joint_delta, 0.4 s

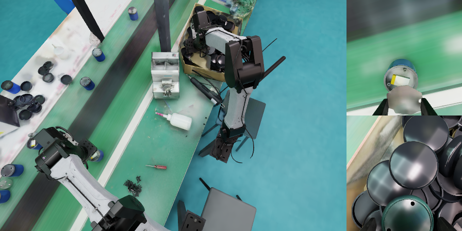R joints -47 115 83 -27 3 5, 328 -599 65, 31 -40 -86, -80 -60 -1, 71. L joints -15 144 144 -79 0 -1, 509 99 90, 18 -4 -98, -24 -97 -1, 40. Camera 153 3 778, 15 -28 -95, -90 -43 -2

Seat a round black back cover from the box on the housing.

R499504498508501497492 L507555533484502507498
